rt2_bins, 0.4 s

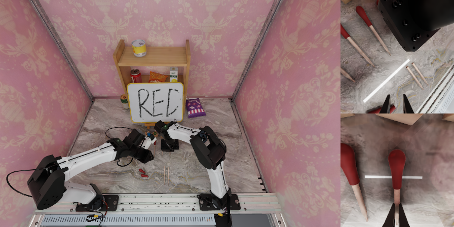R 277 -60 15, 1 0 -100, 0 -100 0, 5. L 202 44 91, 10 -53 -84, -56 -73 39, 18. Camera -122 -64 874, 63 0 -78, -1 -100 -1

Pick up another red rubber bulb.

0 128 128 128 129 128 127 255 116 133 124 155 118 83 207
